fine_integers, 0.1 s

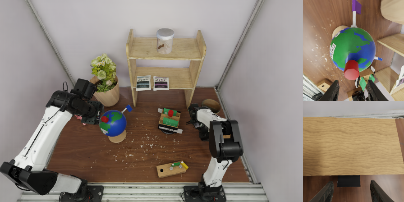R 293 -394 53, -8 -63 -77, -99 10 2, 57. L 284 206 272, 34 -18 -92, 91 -17 37, 47. Camera -125 -42 883, 64 0 -77, 0 -100 0
29334,-39409,5261,17186,-18827,5983,5723,28368,20605,27159,21512,17461,2118,4687

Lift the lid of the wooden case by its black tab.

29631,-40114,4202,17332,-18820,6257,5848,28368,20605,27159,21492,17483,2112,4804
